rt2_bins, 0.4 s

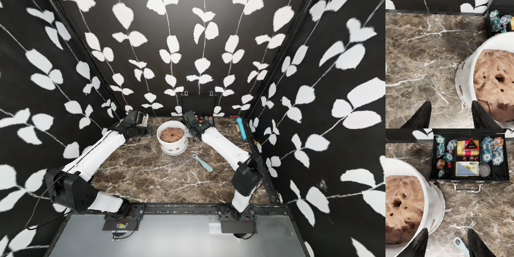R 404 -59 214, 61 10 -79, 2 -99 -11, 51. L 405 216 211, 61 -7 -79, -2 -100 8, 52. Camera -49 -58 793, 64 -1 -77, 0 -100 1

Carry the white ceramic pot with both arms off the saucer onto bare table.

0 129 141 130 129 133 129 115 129 120 129 126 133 128 114
